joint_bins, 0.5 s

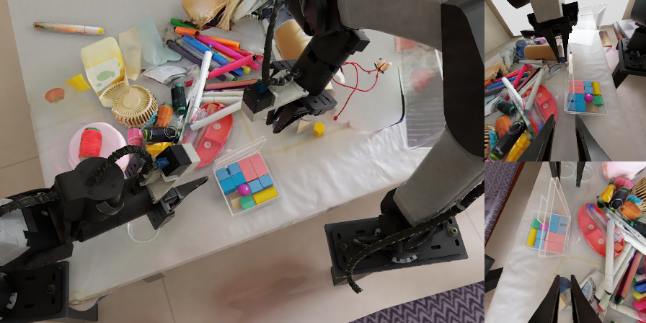R joints 18 95 57 -60 -33 -101, 203 -149 74, -28 49 -83, 89 46 -3, 16. L joints -70 85 13 47 -6 6, 136 -11 76, 40 -81 -42, -91 -38 -14, 30. Camera -107 -52 700, 37 -5 -93, -14 -99 0

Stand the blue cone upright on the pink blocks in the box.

157 93 116 122 178 112 38 128 128 128 128 128 128 82
